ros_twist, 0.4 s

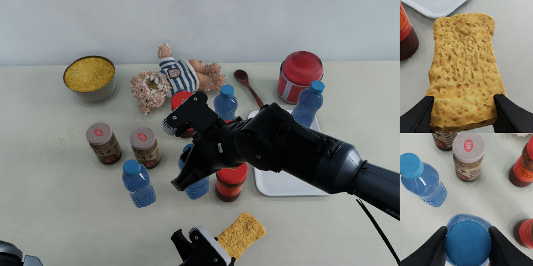R 278 35 223, 38 43 -82, 75 -66 0, 33. L 137 -26 76, 53 -62 -58, -76 -65 0, 44. Camera 12 24 702, 55 0 -84, -1 -100 0

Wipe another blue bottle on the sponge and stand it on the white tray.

right_twist: {linear: {x: -0.133, y: -0.161, z: 0.056}, angular: {x: 0.01, y: 0.00, z: 0.12}}
right_gripper: {position: 0.000}
left_twist: {linear: {x: 0.000, y: 0.000, z: 0.000}, angular: {x: 0.00, y: 0.00, z: 0.00}}
left_gripper: {position: 0.000}
